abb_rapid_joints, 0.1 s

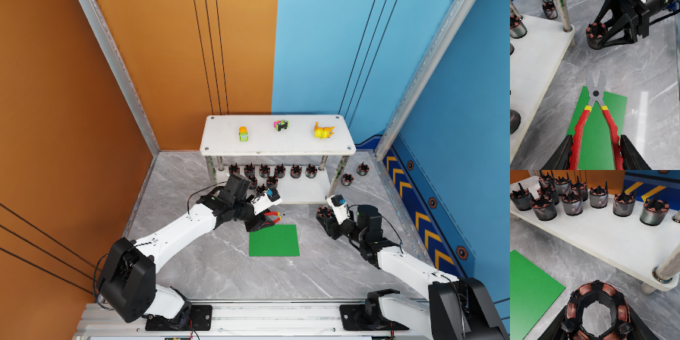R joints 8 65 20 15 -23 -11, 309 -191 107, 73 50 -47, 56 -83 -2, 50. L joints -35 82 60 -27 30 28, 261 19 177, 18 -73 -66, -97 -26 2, 46. Camera -133 65 874, 66 0 -76, 0 -100 0
T_ROB_R: MoveAbsJ [8.2,65.5,19.7,15.5,-23.0,-11.5], vmax, fine, tool0;
T_ROB_R: g_MoveTo 49.8;
T_ROB_L: MoveAbsJ [-34.9,82.4,60.1,-27.2,29.7,28.1], vmax, fine, tool0;
T_ROB_L: g_MoveTo 46.4;

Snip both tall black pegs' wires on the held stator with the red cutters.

T_ROB_R: MoveAbsJ [19.4,65.9,24.6,14.1,-20.9,-10.2], vmax, fine, tool0;
T_ROB_R: g_MoveTo 8.0;
T_ROB_L: MoveAbsJ [-34.6,82.0,61.7,-26.6,33.5,30.1], vmax, fine, tool0;
T_ROB_L: g_MoveTo 45.4;
